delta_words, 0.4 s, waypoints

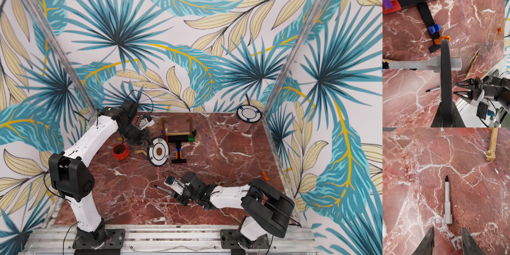R -63 860 299, -67 69 29, 39 -1 92, 37. L -173 703 456, 58 82 -2, 77 -56 -30, 9. Camera 911, 2 78 63, 100 -2 0

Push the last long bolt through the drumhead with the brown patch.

R left 15 down 35 away 7 open 1 L up 1 close 9
